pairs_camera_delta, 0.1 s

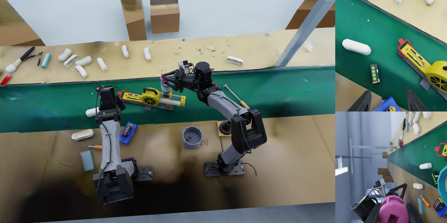R -12 -153 886, -95 -18 24, 14 47 87, 33. L -267 -33 925, -26 -22 94, 84 -54 10, 48. Camera 982, -2 -48 -88

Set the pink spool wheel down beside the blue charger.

R: position x=+12 y=-6 z=-31 rotation rx=-0.7 ry=-5.9 rz=+1.4 grip=-33 | L: position x=+53 y=-37 z=-25 rotation rx=+6.9 ry=+11.6 rz=+20.8 grip=+5
